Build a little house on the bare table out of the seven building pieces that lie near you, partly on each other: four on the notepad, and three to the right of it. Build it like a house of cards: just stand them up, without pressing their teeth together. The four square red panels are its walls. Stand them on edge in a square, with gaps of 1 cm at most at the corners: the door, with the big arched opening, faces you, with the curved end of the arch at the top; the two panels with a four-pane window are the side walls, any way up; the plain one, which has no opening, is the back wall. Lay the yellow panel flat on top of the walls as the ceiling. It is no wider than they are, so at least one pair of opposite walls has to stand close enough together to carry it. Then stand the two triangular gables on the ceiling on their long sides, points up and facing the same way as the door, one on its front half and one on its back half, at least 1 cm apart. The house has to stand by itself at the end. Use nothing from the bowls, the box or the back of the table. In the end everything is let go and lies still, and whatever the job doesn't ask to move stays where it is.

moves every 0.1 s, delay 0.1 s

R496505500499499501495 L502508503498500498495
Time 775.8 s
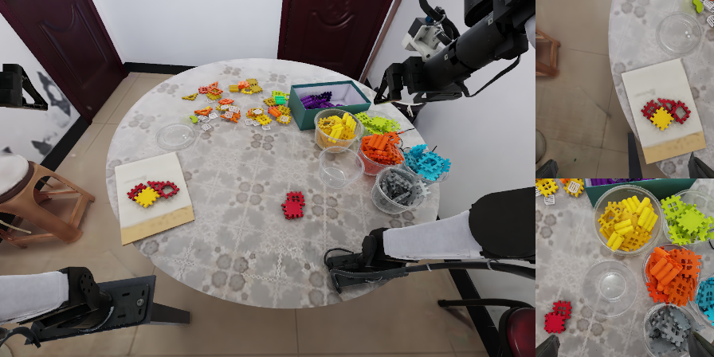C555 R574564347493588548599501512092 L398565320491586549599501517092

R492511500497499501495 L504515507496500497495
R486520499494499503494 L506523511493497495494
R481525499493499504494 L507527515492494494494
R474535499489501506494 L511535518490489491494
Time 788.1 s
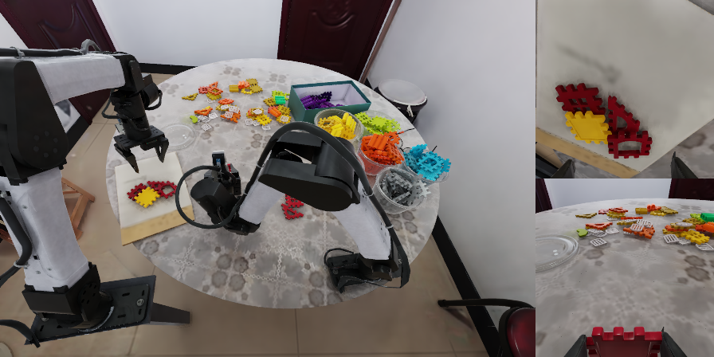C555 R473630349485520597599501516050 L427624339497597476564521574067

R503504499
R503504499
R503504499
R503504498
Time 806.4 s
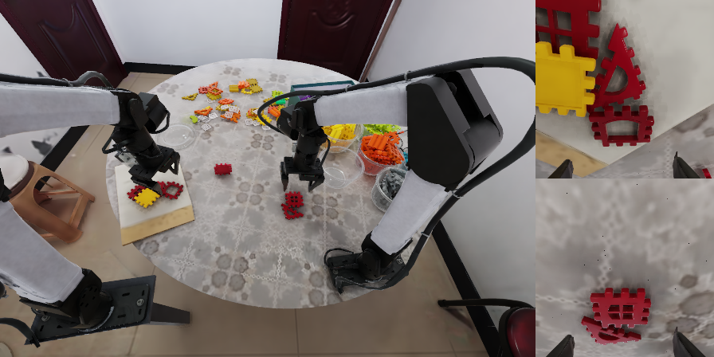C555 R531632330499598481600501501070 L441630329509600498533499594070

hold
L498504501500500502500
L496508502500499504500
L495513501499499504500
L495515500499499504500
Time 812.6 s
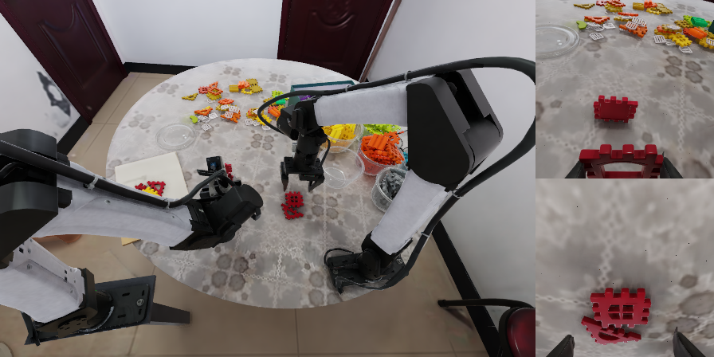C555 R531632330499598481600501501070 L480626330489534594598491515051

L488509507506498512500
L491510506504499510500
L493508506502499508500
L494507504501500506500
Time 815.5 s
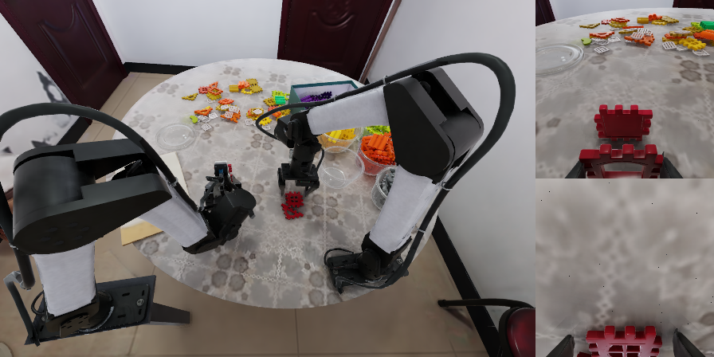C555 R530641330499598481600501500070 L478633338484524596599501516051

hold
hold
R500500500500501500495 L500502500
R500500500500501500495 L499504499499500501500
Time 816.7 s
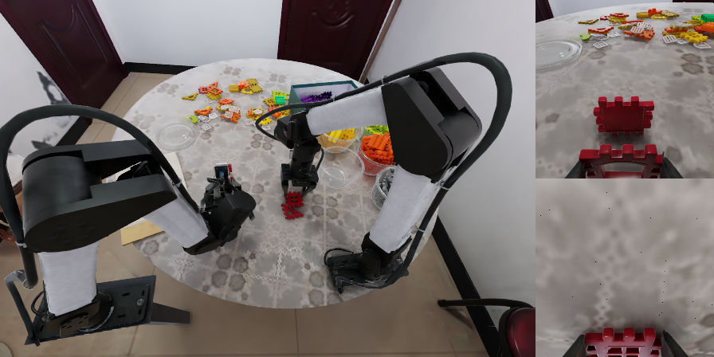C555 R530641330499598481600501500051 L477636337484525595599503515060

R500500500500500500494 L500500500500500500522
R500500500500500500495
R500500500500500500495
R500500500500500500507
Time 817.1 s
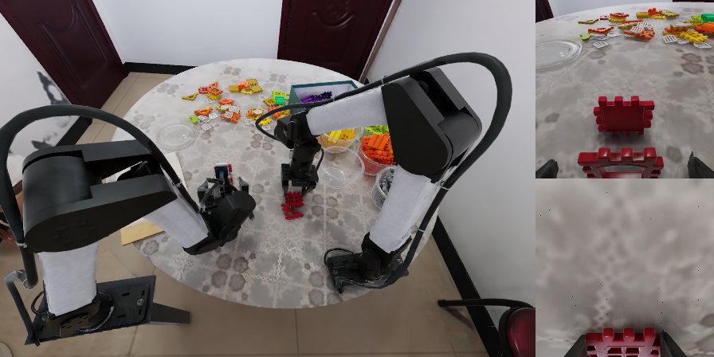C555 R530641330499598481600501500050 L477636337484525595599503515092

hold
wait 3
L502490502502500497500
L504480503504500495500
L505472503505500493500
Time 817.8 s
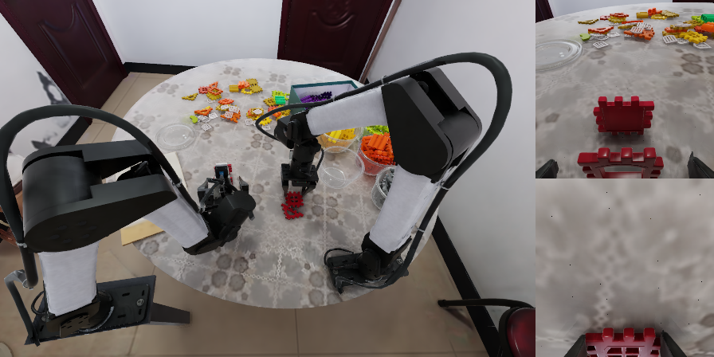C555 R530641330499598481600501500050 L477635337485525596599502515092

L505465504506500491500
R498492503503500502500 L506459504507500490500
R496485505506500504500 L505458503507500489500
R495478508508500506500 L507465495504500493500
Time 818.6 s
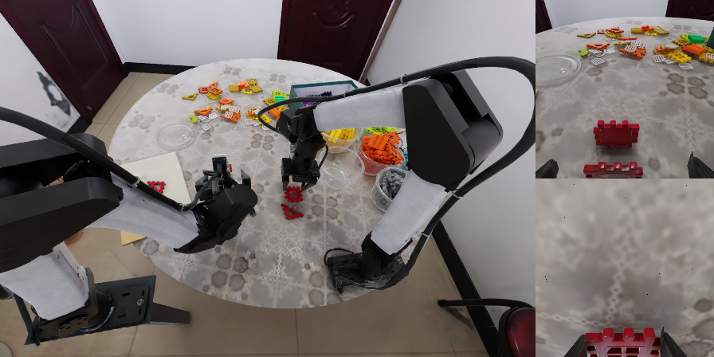C555 R529635332494599487600506500050 L480624334487525596599499513092

R472465530512490522500 L509482478493504500495
R467472527512484527500 L505482481490504501494
R463478521512479530500 L503483484489504501494
R459482518514474532500 L493485489485502503494
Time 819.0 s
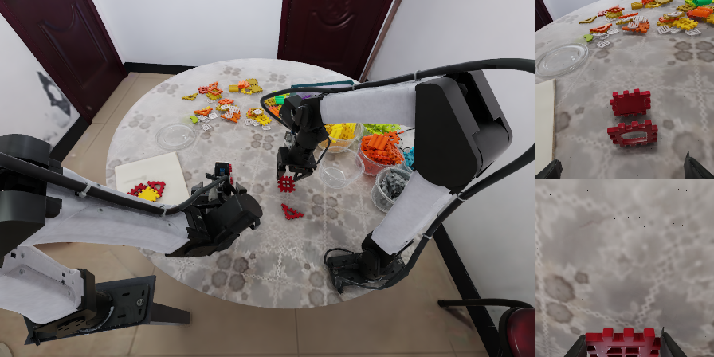C555 R521630339476597494597524509050 L476625325486537592598517509085

R459486516515471533500 L485487492482501505494
R462486512517469532500 L477488493478501506494
R464484510519468531500 L470488494474501508494
R468485506521468530500 L464489492468502508494
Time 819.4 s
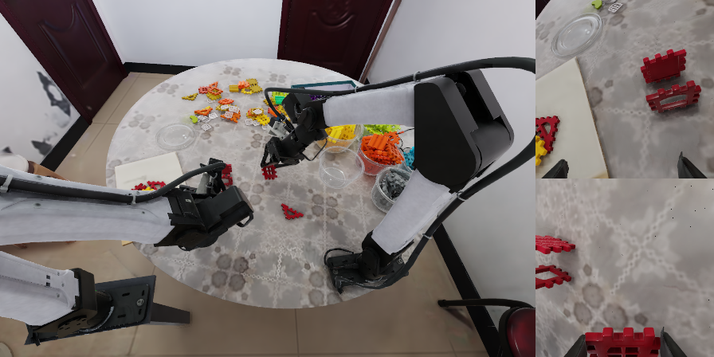C555 R507625348445584502577550539050 L464625319476557579593536502076

R472485505524469529500 L462490491464504508494
R476485501526470528500 L462489491461507503495
R479486498527471527500 L463489491458510499500
R483488494528471526500 L465492496457514490500
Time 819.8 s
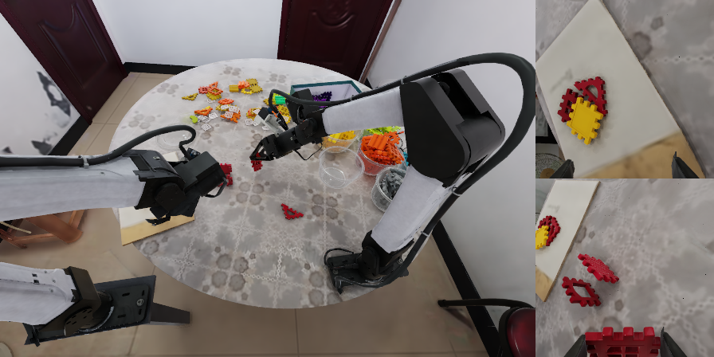C555 R497621353421562504545553572050 L444624314463580547587547488068

R487490491529472525500 L469496500458517483500
R490494487531473524500 L474499508467519478500
R492497483531474523500 L480502516476520475500
R492504477526476519500 L487512515485518477500
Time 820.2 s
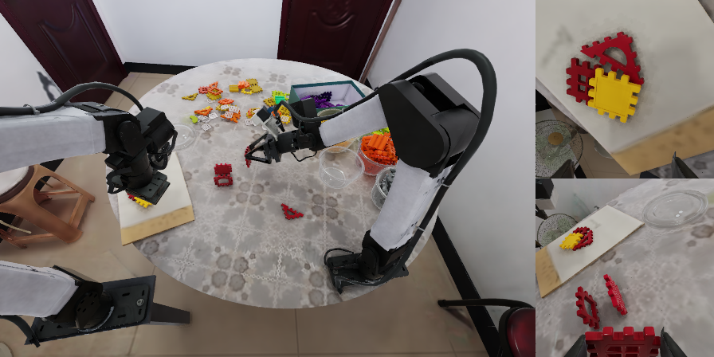C555 R492618353407538500512530594050 L428624313476597509592525470067

R490509473522478516500 L490519512491516480500
R491512476516484511500 L499513513498513486500
R492514479510488507500 L504505515502510491500
R493511484506492504500 L507499510503508494500
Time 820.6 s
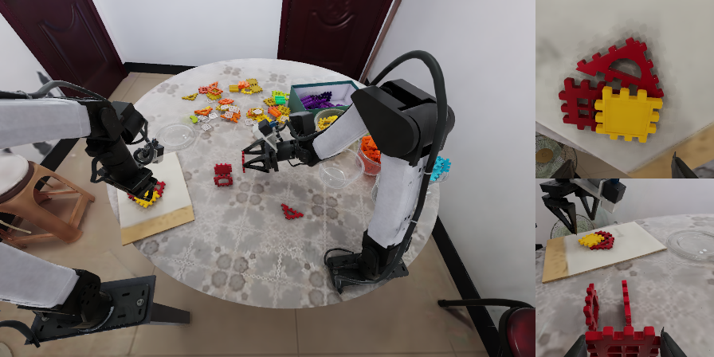C555 R489621348403524490492508599050 L422629317493600500591506460067

R494509489503495503500 L505498507502505496500
R496505492502496502500 L503496505502503497500
R498503493500497501500 L503496505502502498500
R499500494 L502496505502502498500
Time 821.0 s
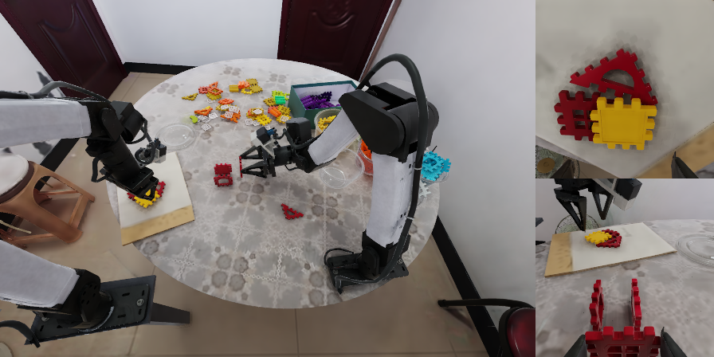C555 R488624346403521487488504599051 L423630317496600500590504456067

R499499494 L502496505
R499499495 L502496504
R498499495 L502496504
R499499496 L501496504
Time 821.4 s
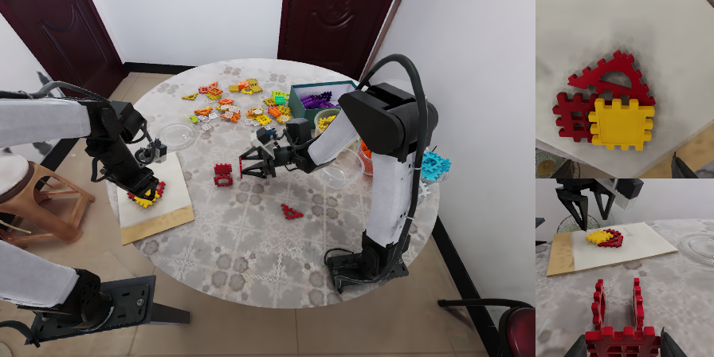C555 R487624345403521486487504599051 L423630318497600500589503455067

R499499497 L501496504
L500496504
L500497503
L500498502
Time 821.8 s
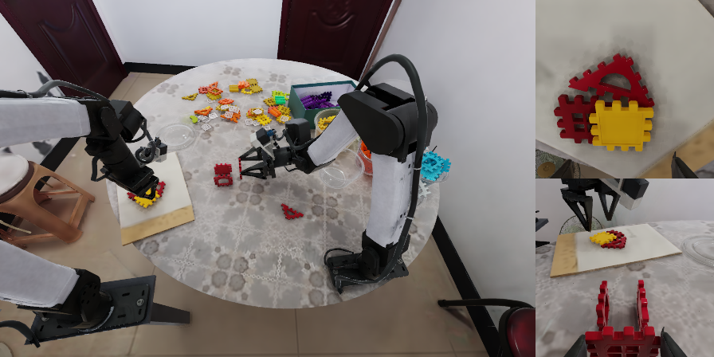C555 R487624344403521485486504599051 L423629318497600501589503454067

hold
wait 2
R495498503502500501500 L499503501501500499500
R490496506504500502500 L499508502502500497500
R488499505503500502500 L499513500501500496500
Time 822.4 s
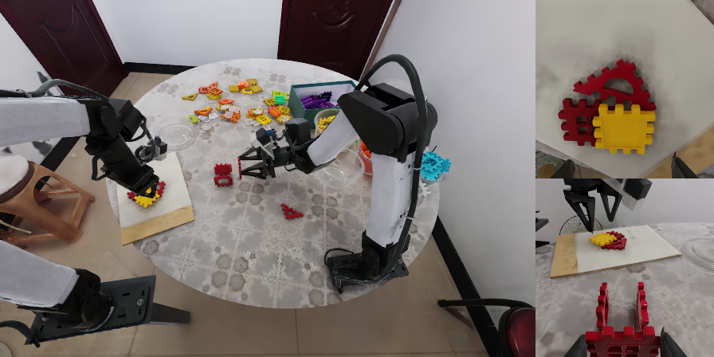C555 R487624344403520485485502599051 L423629320498600504589503455067

R487502506 L500519494499501496500
R488503508500501501500 L501523489496501498500
R489502509 L501524486495501499500
R492501510 L501521486494501499500
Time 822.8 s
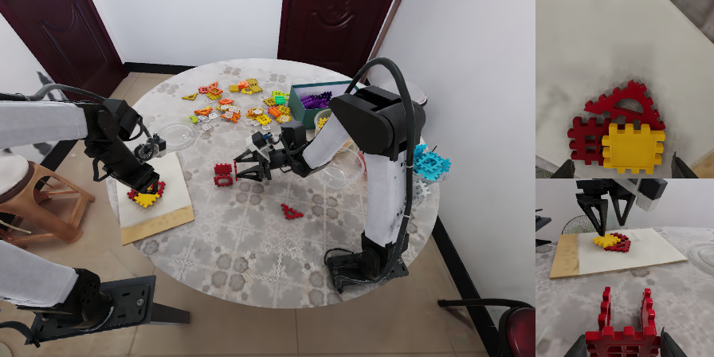C555 R484625343403519483482500598051 L423631323501599510589503455067

R494499510 L500520485493500500500
R494499511 L500520486493500500500
R496500509 L500518485494500500500
R498502507499503500500 L500517484493500500500
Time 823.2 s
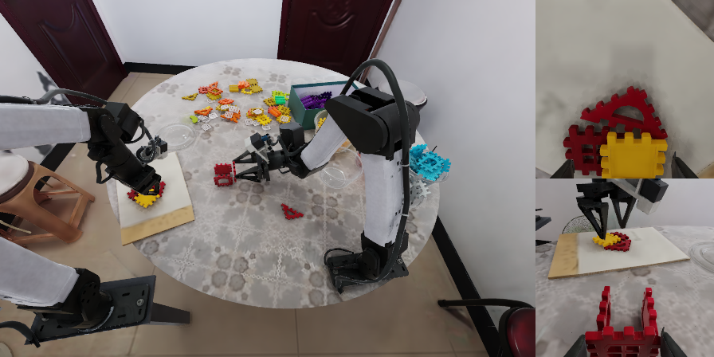C555 R483626343403518482482500598051 L423634324502599510589503455067

R499503505498502499500 L500515485493500500500
R500505503497502498500 L500515486494500500500
R500504503498502498500 L500514486494500500500
R500504503498502498500 L500514486494500500500
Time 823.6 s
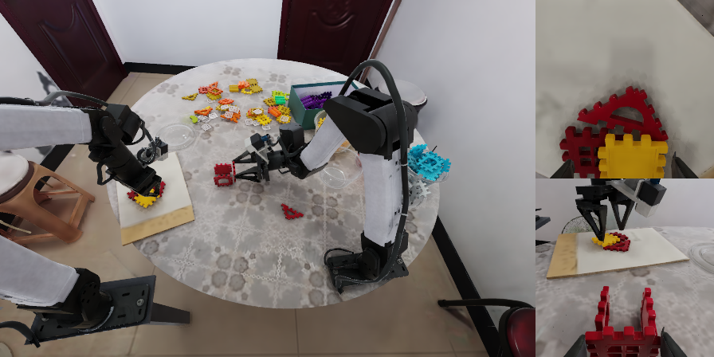C555 R483627343403518483482500598051 L423634323502599510589503455067

R500504503498502499500 L500514486494500500500
R500503503498502499500 L500514485494500500500
R500503503498502499500 L500511488495500500500
R500503503498502498500 L500506494
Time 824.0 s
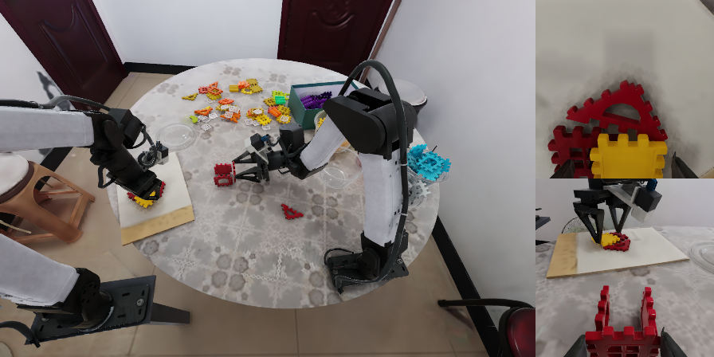C555 R483627343403518483482500598051 L423637320502600506589501455067

R500503503498502498500 L500502498
R500502503
R499500503
R500500502
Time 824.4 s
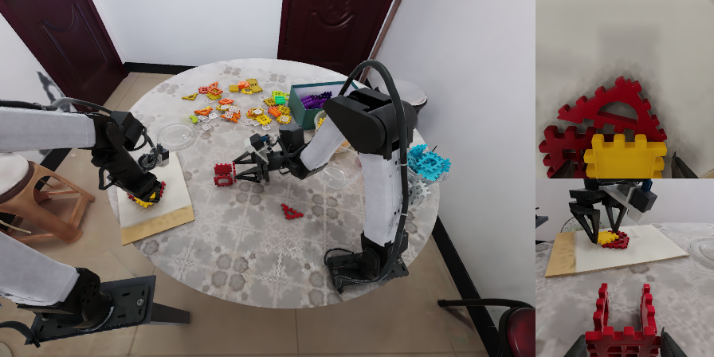C555 R483628343403519484484502599051 L423637320502600505589501455067

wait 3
R499498501
hold
R499498501
hold
hold
R500500501 L500500499500500500495
R500501501 L500500499500500500495
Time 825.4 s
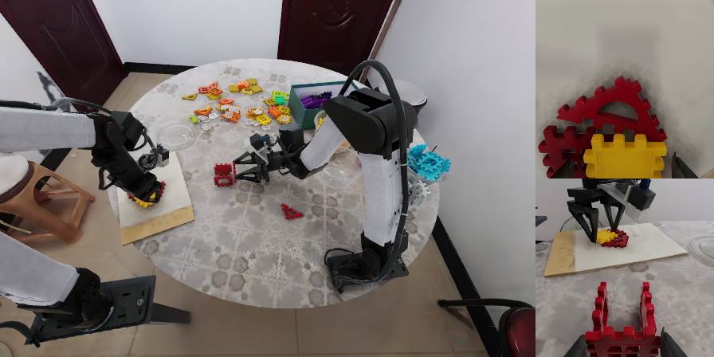C555 R483628343403519484484503599051 L423638320502600505589501455066

R500503500 L500500500500500500494
R500504500499500500500 L500499500500500500494
R500504500 L500499501500500500494
R500502500 L500499501500500500494
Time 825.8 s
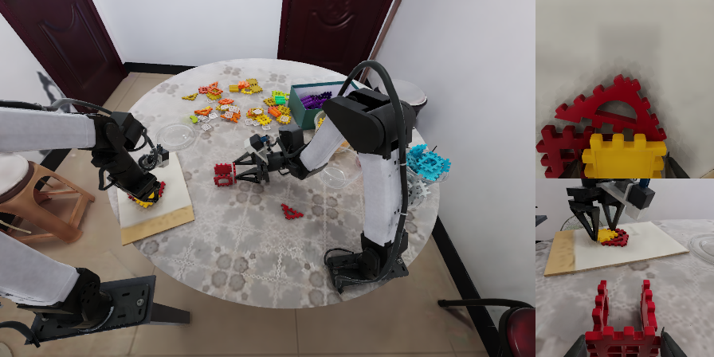C555 R483629343403520484484504599051 L423638320502600505589500455057

L500499501500500500494
L500499501500500500494
R500500500501500500540 L500499502501500500494
R500501500501500500540 L500499502501500500495
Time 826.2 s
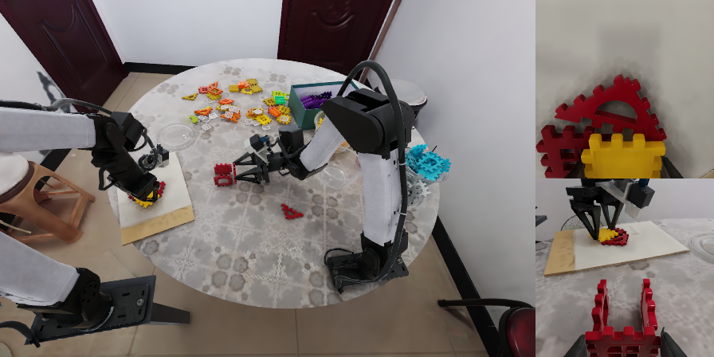C555 R483629343403520484484504599061 L423638320502600505589500455051

R500501500501500500520 L500499501500500500495
L500499501500500500507
hold
L500499502
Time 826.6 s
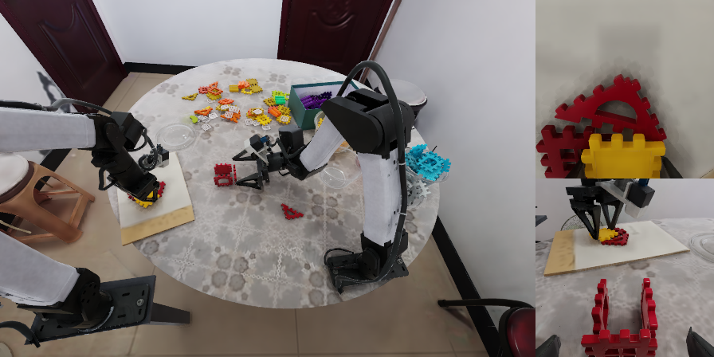C555 R483629343403520484484504599090 L423638320502600505589500455051

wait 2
R499490502503500502500 L500492504504500500500
R498479503505500503500 L501484507507500500500
R498472503507500504500 L501478509510500499500
R497464504508500505500 L501472510512500499500
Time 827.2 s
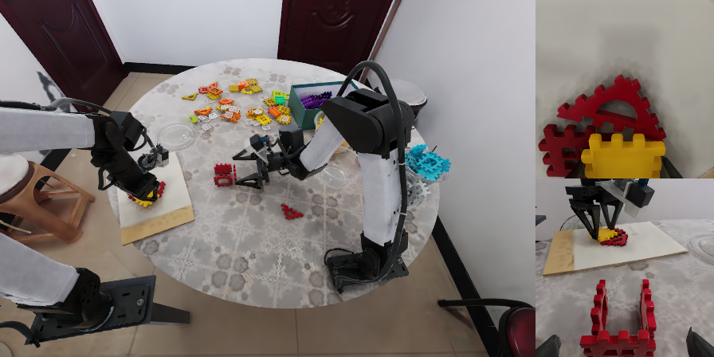C555 R483628344403519484485503599090 L423637320502600507589501455051

R497456504510500507500 L501467512510500500500
R498453503511500507500 L500464515507500500500
R508462505507501503500 L500473527503500500500
R517471507503503500500 L500482536500500501500
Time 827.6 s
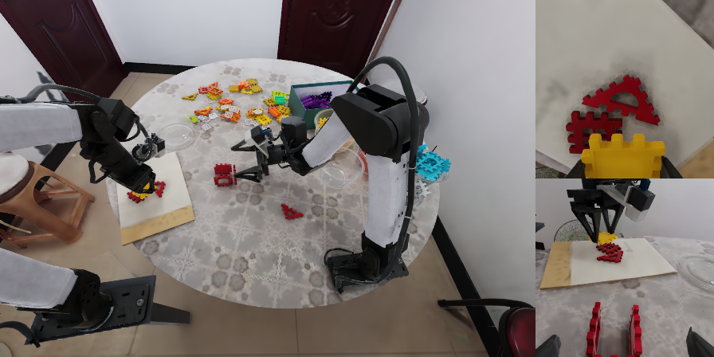C555 R482619345402516486485494599090 L424628323502599513589504455051

R521477507504505497500 L498494547497500502500
R523480508506507494500 L496501553495500504500
R522484503510507490500 L496502555497500504500
R522488501514508486500 L496502552499500504500
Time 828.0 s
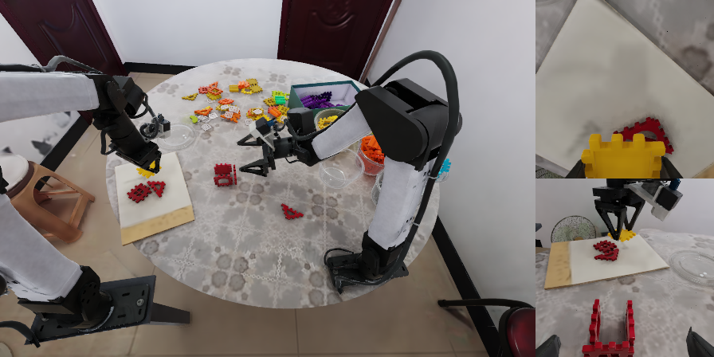C555 R487615346403523490489498599090 L424626339502600508589502455051

R519494495519506481500 L495507540499500503500
R516498490522504478500 L495513532
R519505485524500473500 L497518514498500502500
R523511480524497468500 L499520502498500501500
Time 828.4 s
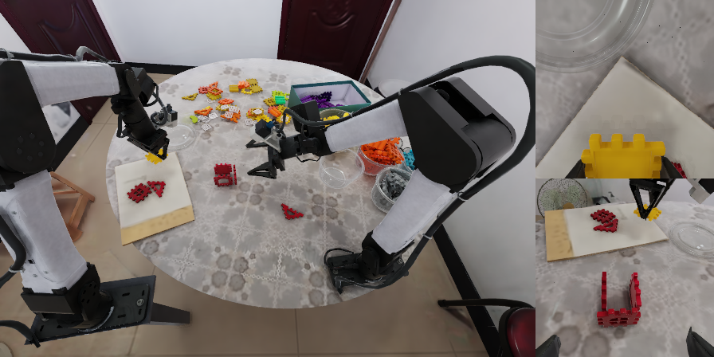C555 R494617341413549497491491599090 L424631352501600504589501455051

R530513478526493464500 L499512499
R533512479527489463500 L499508498
R536508481528485463500 L498507496
R538506484527482463500 L498506496
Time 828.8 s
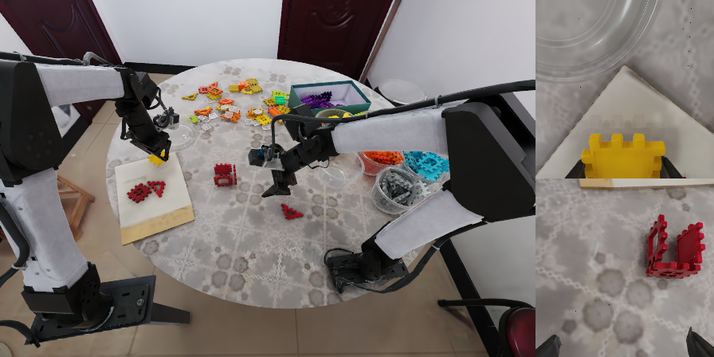C555 R503624329438578497476485596090 L424632353501600505589501455051

R540501487526480464500 L498506496
R540498490525478464500 L498506496
R538494494524477465500 L498506496
R536492497524476466500 L499504498
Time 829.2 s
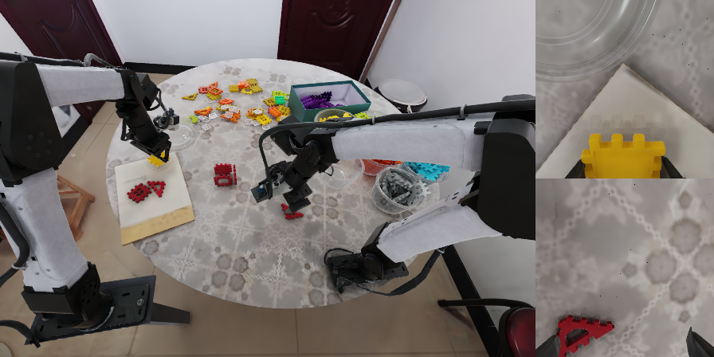C555 R516629318475597502447485583090 L424633352501600505589501455051

R531494500522477469500 L499502499
R527496503520478471500
R525502503516481474500
R525510501513484476500
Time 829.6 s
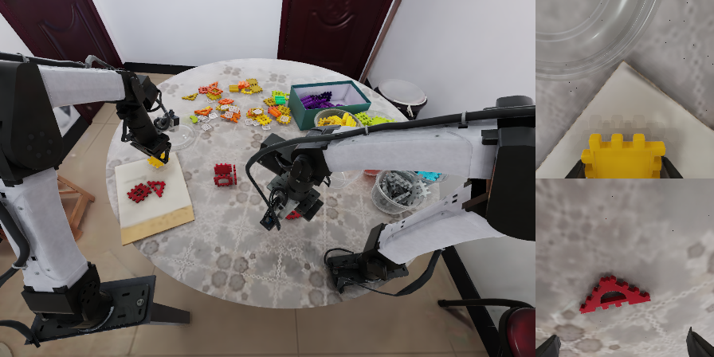C555 R525630315506598517423494564090 L424634352500600504589502455051

R513508505511489485500
R504506507509494493500
R501502507506497497500
R505501503503498497500
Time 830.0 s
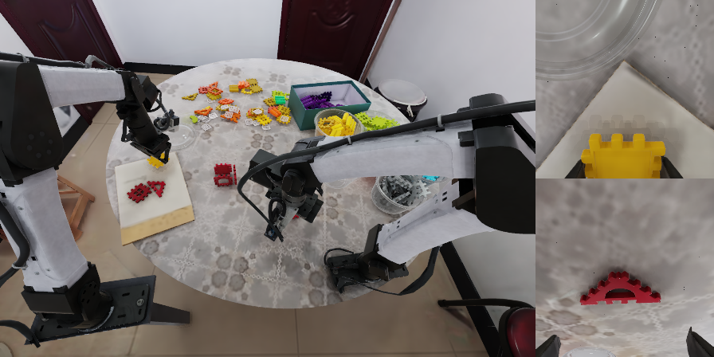C555 R526632316516595528416498554090 L423634352500600504589502455051

R507501500502499497500
R506501499
R506501499
R506502499
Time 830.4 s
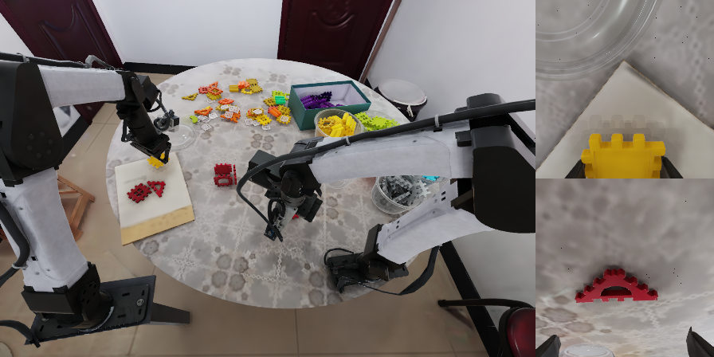C555 R526632317516594530415498553090 L423634352500600504589502455051

R505502498
R504501499
hold
hold
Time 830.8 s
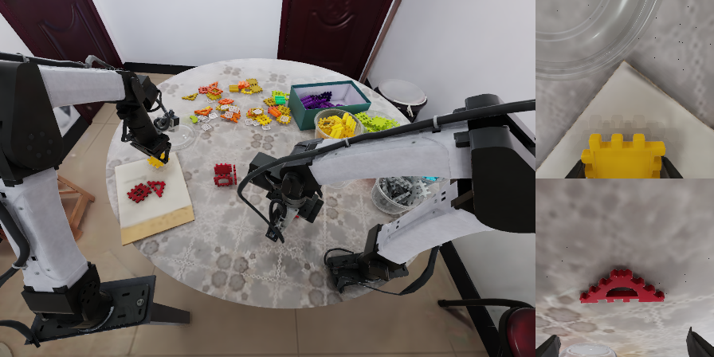C555 R528632316518594530415499553090 L423634352500600504589502455051

hold
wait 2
L500504499498500500500
L500508498
L500510498497500500500
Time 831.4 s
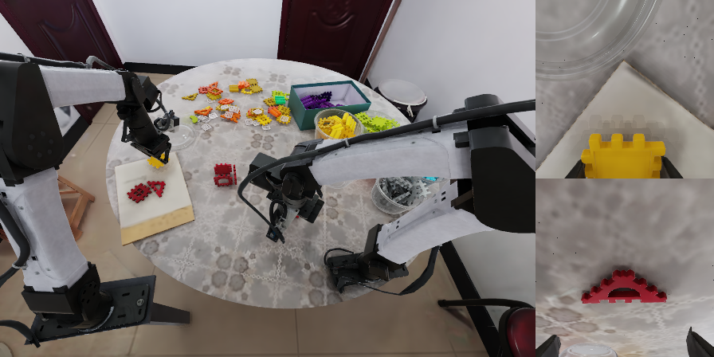C555 R528632316518594530415500553090 L423635352500600503589501455051

L500508498
L501506498498500500500
L500504499
L500502499
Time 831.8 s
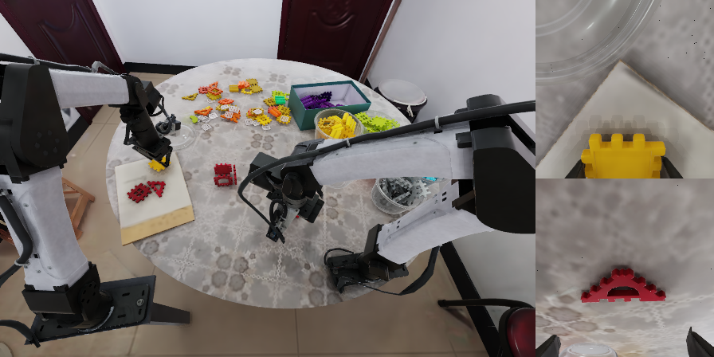C555 R528632316518594530415499553090 L423638351500600500589500455051

hold
L500499500500500500516
L500499500499500500516
L500499500500500500509
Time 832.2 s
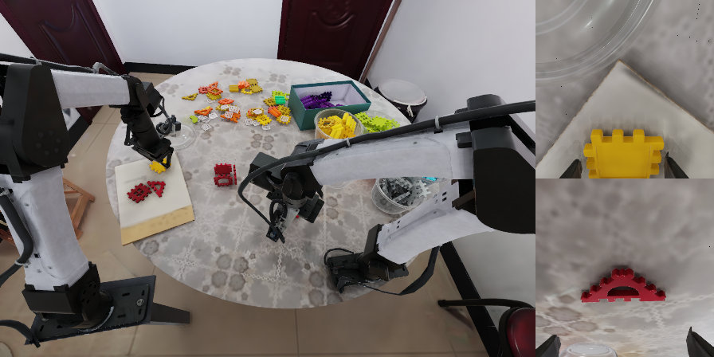C555 R528632316518594530415499553090 L423638351500600500589500455061

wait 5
L500489503503500499500
L501480506506500499500
L501473507508500499500
L500467509510500499500
L499466500506500500500
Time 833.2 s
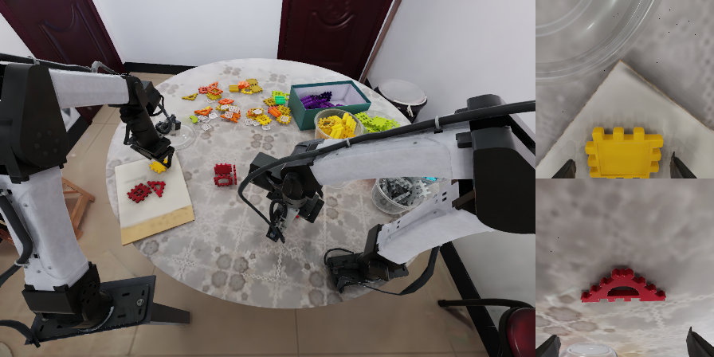C555 R528632316518594530415499553090 L423636351500600502589501455066

L497469490502500501500
L494474477498501502500
L491477468497501503500
L487479454494501504500
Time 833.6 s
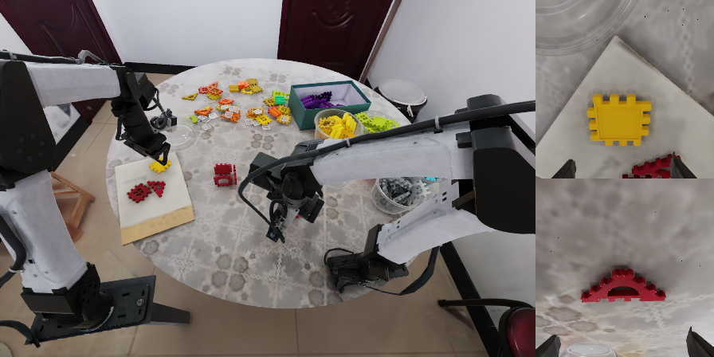C555 R528632316518594530415499553090 L423630346499600500589501455066

L484480448492502505500
L485489457495502504500
L487498470498502504500
L491509482498501503500
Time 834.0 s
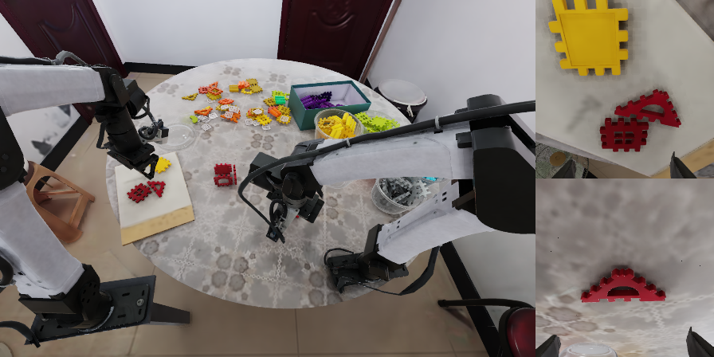C555 R528632316518594530415499553090 L420626330495599490588499453066

L494515491498501502500
L495510497
L496506498
L497504498
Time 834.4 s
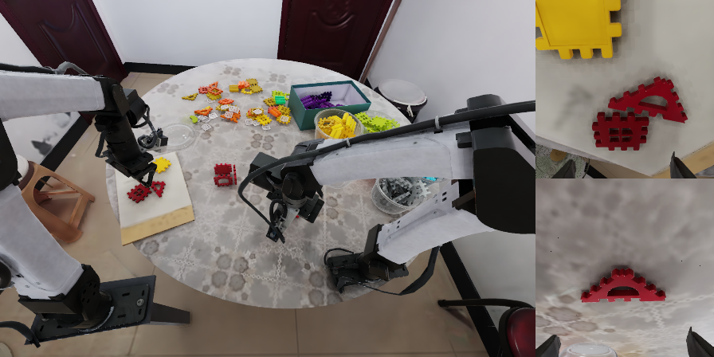C555 R528632316518594530415499553090 L418629327494599488588500452066

L497503498
L497503498
L497502499
L498502499
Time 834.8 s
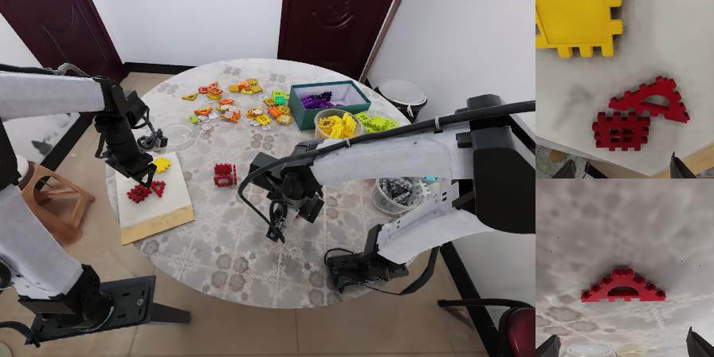C555 R528632316518594530415499553090 L418629327493599487588500452066

hold
hold
hold
hold
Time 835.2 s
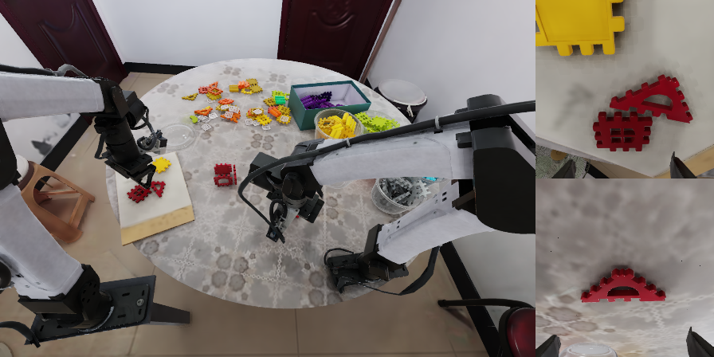C555 R528632316518594530415499553090 L418630326493599487588500452066

L500509499498499500500
L499517498496499501500
L499516497496499501500
L499514497497499501500
L500512499
